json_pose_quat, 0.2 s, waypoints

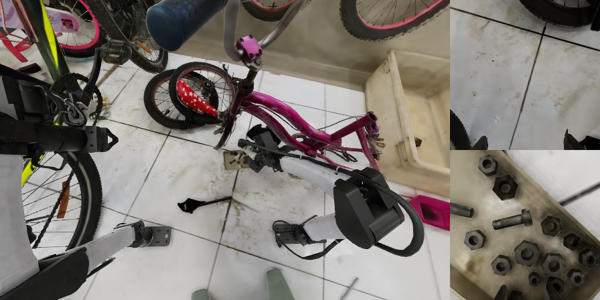R 309 -140 23, 28 25 -93, 74 -68 4, 28. L 276 351 307, 46 -2 -89, -2 -100 1, 58. Camera 50 -2 715, 42 -2 -91, -2 -100 1
{"right": {"position": [0.309, -0.140, 0.023], "rotation": [0.059, -0.897, -0.399, -0.183], "gripper": 0.028}, "left": {"position": [0.276, 0.351, 0.307], "rotation": [0.008, 0.971, -0.006, 0.237], "gripper": 0.058}}

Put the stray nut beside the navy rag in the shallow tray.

{"right": {"position": [0.304, -0.142, 0.040], "rotation": [0.063, -0.891, -0.400, -0.204], "gripper": 0.029}, "left": {"rotation": [0.008, 0.971, -0.007, 0.238]}}
